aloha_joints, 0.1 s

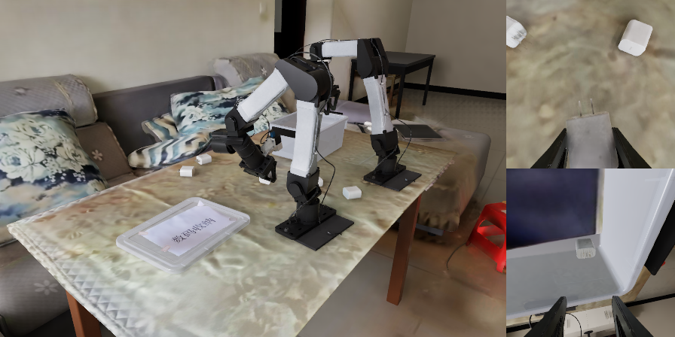R joints -10 110 103 -92 13 -14, 310 -324 166, -18 -20 -96, 11 -98 18, 51. L joints 10 87 44 -57 37 103, 208 165 55, -2 -61 -79, -100 1 2, 46. Camera -533 988 553, 64 -66 -39, -71 -70 0
[0.175, 1.518, 0.773, -0.988, 0.644, 1.800, 0.50, -0.180, 1.911, 1.797, -1.610, 0.228, -0.247, 0.55]

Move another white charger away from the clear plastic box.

[0.177, 1.534, 0.713, -0.908, 0.683, 1.811, 0.39, -0.180, 1.911, 1.797, -1.610, 0.228, -0.247, 0.54]
